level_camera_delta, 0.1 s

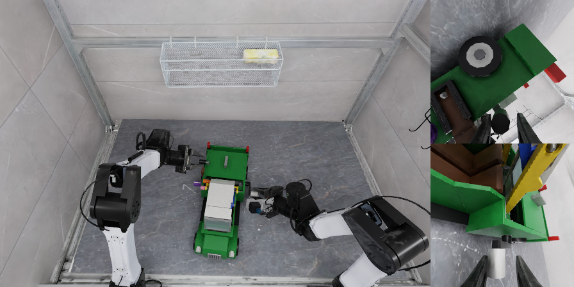R 145 820 435, -66 42 62, 9 -78 62, 33. L -57 787 557, 82 52 25, 12 -57 81, 31. Camera 899, 0 78 63, 100 0 0

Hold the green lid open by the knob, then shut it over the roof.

R499505498499499499499 L500505498499500500501
